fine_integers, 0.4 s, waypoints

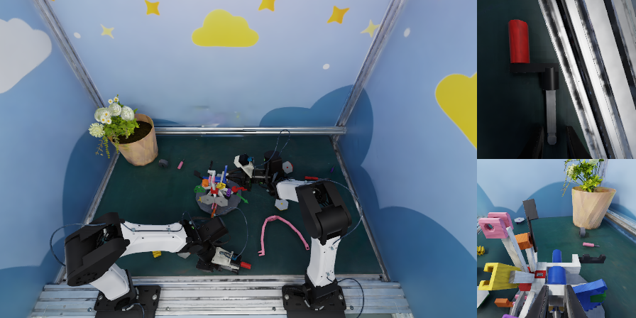R 389 -23 167, 16 97 -17, 99 -17 -1, 13. L 99 8 19, -17 -37 -91, -96 29 6, 24. Camera -122 -54 889, 63 0 -77, 0 -100 0
38942,-2270,16704,-14709,-12362,-12306,1316,9900,822,1931,16569,-22052,2803,2379

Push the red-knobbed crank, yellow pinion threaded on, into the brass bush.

38936,-2270,16703,-14694,-12391,-12328,0,9906,498,1519,16475,-22174,2926,2256
